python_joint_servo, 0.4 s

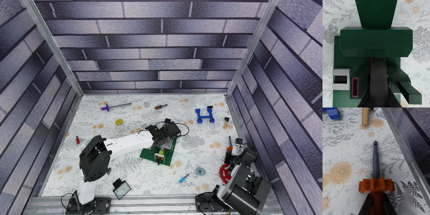R joints -41 73 11 18 -17 -20, 244 -453 36, 71 -23 -66, -26 -96 6, 19. L joints -57 115 92 -45 -18 -37, 293 -60 105, 44 -12 -89, -30 -95 -2, 20. Camera -115 -36 903, 63 -1 -78, -2 -100 0
right.servo_j([-0.712, 1.275, 0.193, 0.315, -0.301, -0.350])
right.gripper.move(0.019)
left.servo_j([-0.998, 2.016, 1.599, -0.787, -0.311, -0.647])
left.gripper.move(0.020)

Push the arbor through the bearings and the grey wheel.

right.servo_j([-0.711, 1.182, 0.230, 0.127, -0.299, -0.350])
right.gripper.move(0.000)
left.gripper.move(0.000)
